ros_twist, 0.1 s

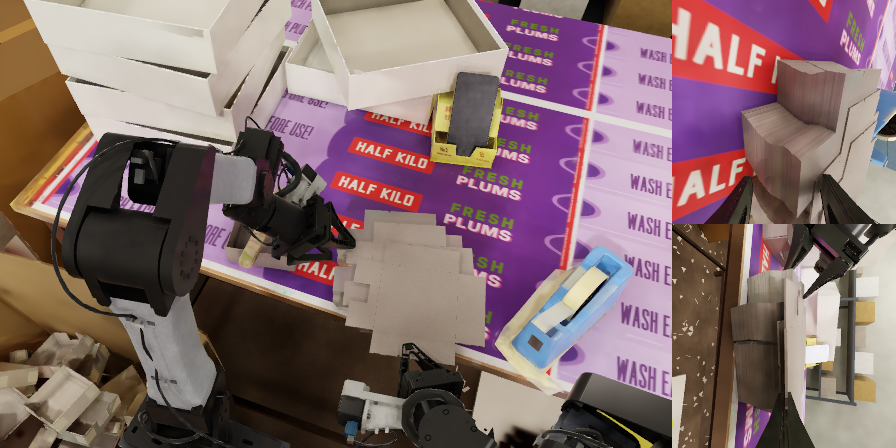R 189 13 78, 81 52 -25, 26 7 96, 1. L 323 165 55, 28 -67 -68, 22 -65 73, 49. Camera -118 1 764, 55 21 -81, 35 -94 0

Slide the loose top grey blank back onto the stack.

right_twist: {linear: {x: 0.000, y: 0.000, z: 0.000}, angular: {x: 0.00, y: 0.00, z: 0.00}}
right_gripper: {position: 0.000}
left_twist: {linear: {x: 0.012, y: 0.003, z: 0.000}, angular: {x: 0.02, y: 0.00, z: -0.01}}
left_gripper: {position: 0.049}
